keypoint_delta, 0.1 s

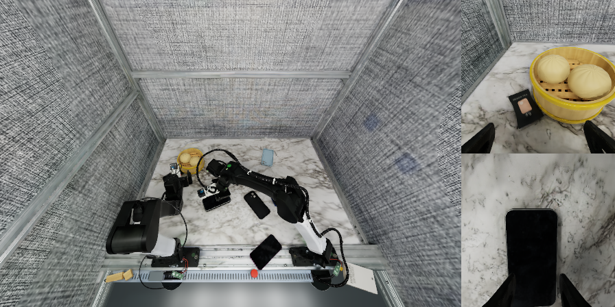R -76 731 321, -34 94 -6, -39 -8 92, 48. L -291 704 439, -22 36 91, 97 5 22, 94. Camera 795, 0 77 64, 100 0 0

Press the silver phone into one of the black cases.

R498536504515500493518509485 L500500500
